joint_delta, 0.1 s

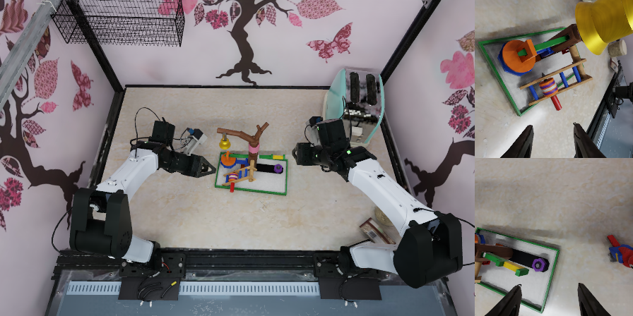R joints 20 77 54 -31 -5 15, 328 -175 154, 54 27 -80, 17 -96 -22, 57. L joints -8 87 55 -39 49 9, 280 134 130, 11 -77 -63, -47 -60 65, 41. Camera -120 42 918, 49 0 -87, 0 -100 0

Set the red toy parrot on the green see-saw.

R441488451592447389501 L511461487484456560499
